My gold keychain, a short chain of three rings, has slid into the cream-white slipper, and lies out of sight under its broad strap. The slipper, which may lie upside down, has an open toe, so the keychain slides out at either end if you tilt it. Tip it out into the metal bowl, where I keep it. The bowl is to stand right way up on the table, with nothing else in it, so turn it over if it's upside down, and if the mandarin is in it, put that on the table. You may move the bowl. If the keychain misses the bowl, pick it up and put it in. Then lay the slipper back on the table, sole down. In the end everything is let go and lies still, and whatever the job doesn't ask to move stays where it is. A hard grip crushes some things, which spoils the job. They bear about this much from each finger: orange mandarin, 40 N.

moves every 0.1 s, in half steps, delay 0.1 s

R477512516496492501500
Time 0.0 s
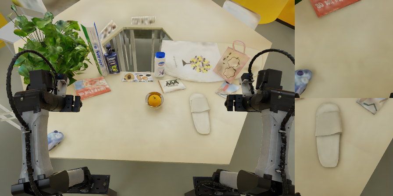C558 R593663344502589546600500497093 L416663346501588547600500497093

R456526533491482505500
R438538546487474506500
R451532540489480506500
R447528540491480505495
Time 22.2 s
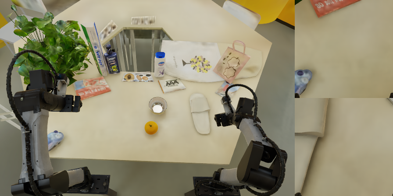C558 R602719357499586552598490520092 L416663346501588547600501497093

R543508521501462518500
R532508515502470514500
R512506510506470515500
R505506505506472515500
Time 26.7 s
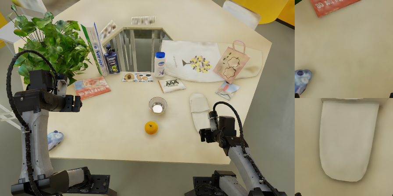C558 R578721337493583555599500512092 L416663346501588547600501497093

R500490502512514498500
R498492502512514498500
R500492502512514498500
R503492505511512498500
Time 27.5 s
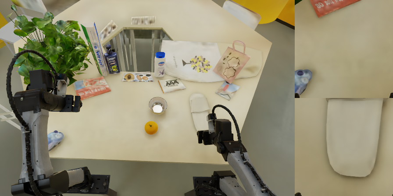C558 R575721335494582557600502508092 L416663346501588547600501497093

R511492510509508495500
R509492510509506495500
R505492509507504497500
R503494507
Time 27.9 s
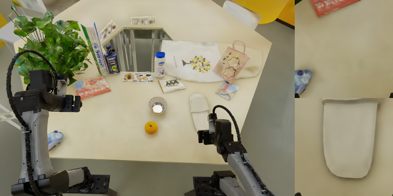C558 R576721336497580559600500505092 L416663346501588547600501497093

R501498504
hold
hold
hold
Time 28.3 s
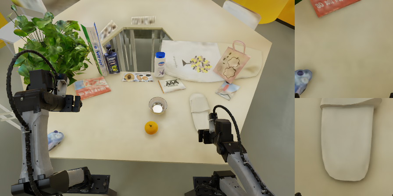C558 R576720337498579561600499504092 L416663346501588547600501497093

hold
R496528512
R494554523
R492568533
R495550532
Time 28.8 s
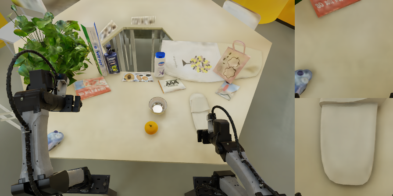C558 R576726337497581559600500505092 L416663346501588547600501497093

R497526540510500502500
R498508546518500501500
R499518540512500502500
R501522529508500501500
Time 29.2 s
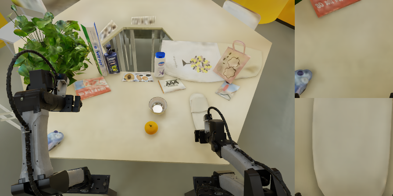C558 R575734341497582558600500505092 L416663346501588547600501497093

R500508524508500501500
R500500522506500501500
R503502519
R505502521
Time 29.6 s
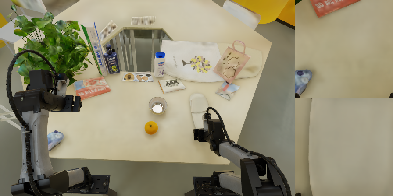C558 R575736344497580560600500505092 L416663346501588547600501497093

R505504521
R503504519
R503504517
R505504509
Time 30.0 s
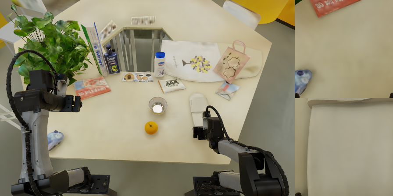C558 R574736348497579562600501505092 L416663346501588547600501497093

R503504505
R504504501
R504504501
R504504501
R504504501
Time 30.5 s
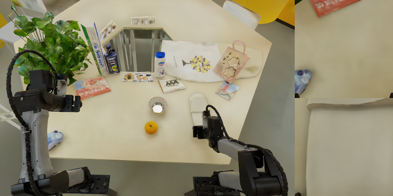C558 R574736349497579562600501505092 L416663346501588547600501497093

R504504499
R503504496
R501504496
R501504496
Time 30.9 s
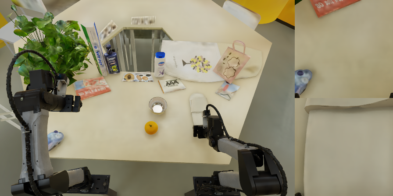C558 R575736349497579561600500505092 L416663346501588547600501497093

R501504496
R501504496
R501504496
R501504496
R501504496
R501504496
R501504496
R501504496
R501504496
R501504496
R501504496
R501504496
R501504496
R501504496
R501504496
R501504496500500500494
R501504496500500500494
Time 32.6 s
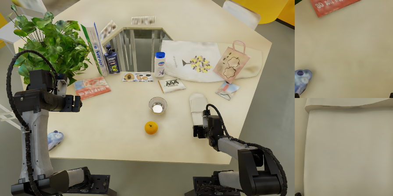C558 R575736349496579561600500505091 L416663346501588547600501497093

R501504496500500500488
R503504496498502500488
R503504496498502500488
R503504494498502500488
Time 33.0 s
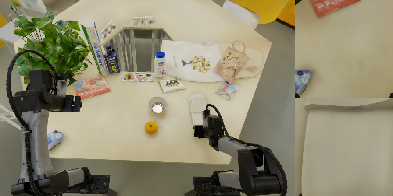C558 R575736349496579561600501506082 L416663346501588547600501497093

R503504496498502500494
R503504496498502500494
R503502496498502500494
R503504496498502500504
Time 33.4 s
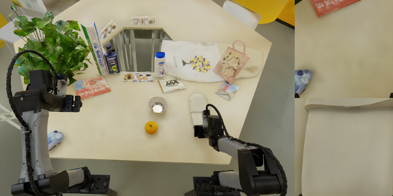C558 R575736349496579561600501506082 L416663346501588547600501497093

R503504496
R503502496
R503504496
R503502496
R503504496
R503502496
R499464492498498500500
R494422489498496500500
R481388481502484500500
R464368482506472501500
R447380479510458502500
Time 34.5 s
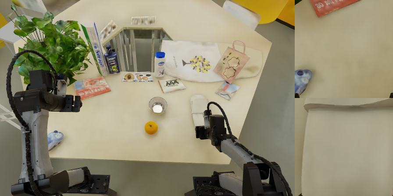C558 R575729344496582557600499508082 L416663346501588547600501497093

R432400468510448504500
R421428461507440505500
R419438460509438508500
R438442484513454508500
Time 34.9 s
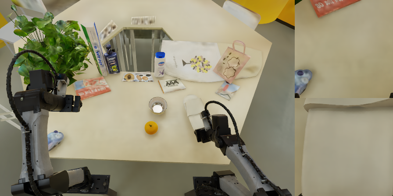C558 R569719336485584552596499529082 L416663346501588547600501497093

R439442492519456509500
R440442498521458510500
R437442500522458512500
R450444510522468512500
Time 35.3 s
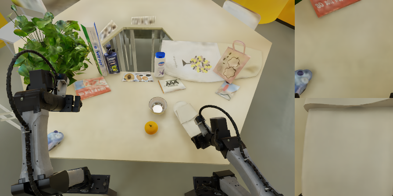C558 R563719329476586545589501546082 L416663346501588547600501497093

R453446513522472512500
R455446515524474512500
R453446514524474512500
R455448515524476514500
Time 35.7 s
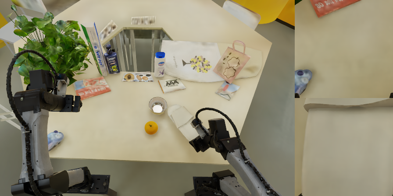C558 R559719326471586541583501556082 L416663346501588547600501497093

R457450515522478514500
R459452513522478514500
R457454513522478514500
R459454515522480514500
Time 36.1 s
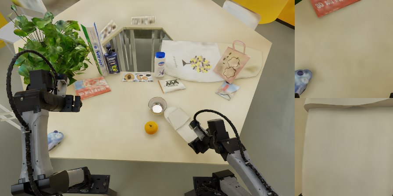C558 R557718325468586540579502561082 L416663346501588547600501497093

R463454518522484514500
R468456521520488513500
R470456523520488513500
R470456523520490513500
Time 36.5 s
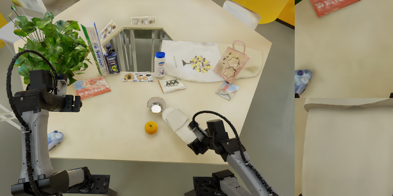C558 R556718324466586539577501564082 L416663346501588547600501497093

R472456524520490513500
R474458524520492513500
R480462525518494511500
R486470522515496507500
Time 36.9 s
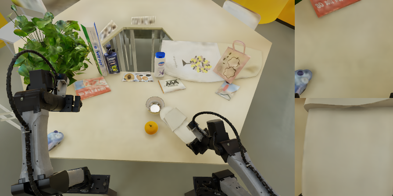C558 R554715324461583541575502567082 L416663346501588547600501497093

R493482515508498503500
R499494506
hold
R504506499
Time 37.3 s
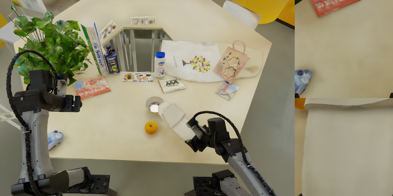C558 R552712327458579545573500568082 L416663346501588547600501497093

R504506499
R504504499
R504504499
R504502499
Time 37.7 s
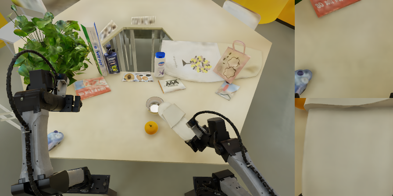C558 R552712327458579544573500568082 L416663346501588547600501497093

R504502499
R502502498
R503502496
hold
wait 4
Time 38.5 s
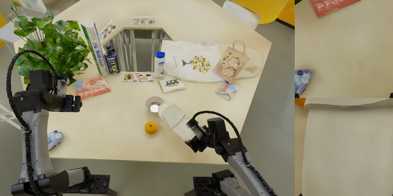C558 R552713326458580543573501568082 L416663346501588547600501497093

hold
R491490503497502495500
R483482503493502493500
R479476505488502490500
R477480504482504487500
R490490500478506486500
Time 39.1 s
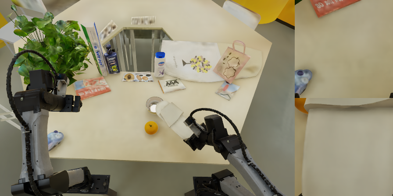C558 R549708328460581542572499570082 L416663346501588547600501497093

R497494495478508484500
R505498493478508484500
R503494492480506485500
R505498495482506487500
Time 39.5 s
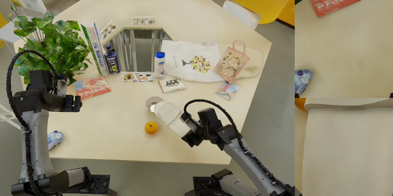C558 R547705329466587535572501569082 L416663346501588547600501497093

R503500492482504487500
R503498492484504489500
R501496492484504489500
R501494492486504489500
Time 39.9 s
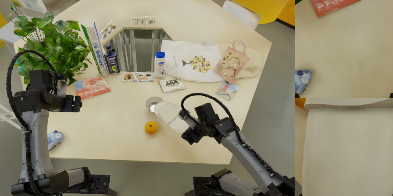C558 R547703330470591530573501569082 L416663346501588547600501497093

R501494492486504489500
R501494492486504489500
R503496492486504489500
R501496492486502489500
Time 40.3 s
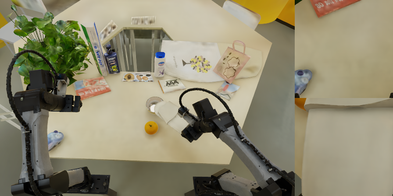C558 R546700331473593526573502568082 L416663346501588547600501497093

R501496492486502489500
R501494492486502489500
R501494492486504489500
R501496492486504489500
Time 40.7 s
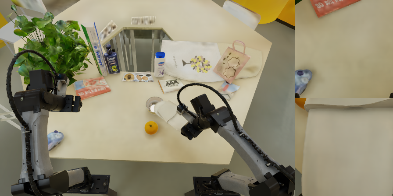C558 R546697332476594522573502568082 L416663346501588547600501497093

R501496492484504489500
R501496492484502489500
R501496492484502489500
R499494492484502487500
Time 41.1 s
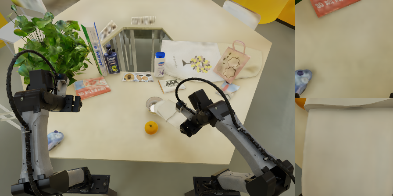C558 R545694333479596519573503568082 L416663346501588547600501497093

R499492492482502487500
R499490494480502485500
R501490494480504485500
R499490494478504484500
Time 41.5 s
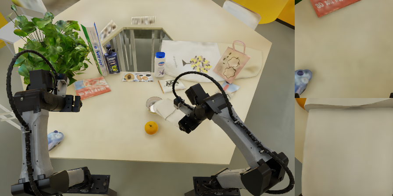C558 R543690335482597514573504568082 L416663346501588547600501497093

R499490492477504482500
R504498487480502485500
R507506481484502487500
R512514476486502489500
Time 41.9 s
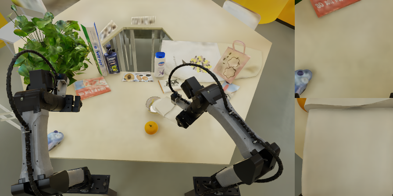C558 R541686337485598509573505568082 L416663346501588547600501497093

R510512479489502492500
R507512485491502492500
R506512487491502492500
R504510488493502493500
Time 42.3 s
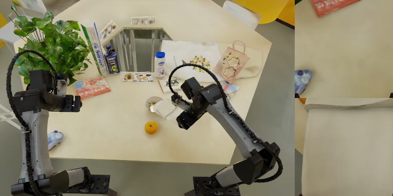C558 R542687335487599506574505567082 L416663346501588547600501497093

R503510492495502495500
R503506496
R502504498
R500504500
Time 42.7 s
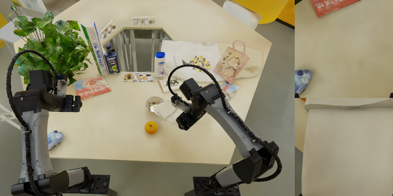C558 R543687334489599505574505567082 L416663346501588547600501497093

hold
hold
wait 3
R509486493507502505500
R518470487514502511500
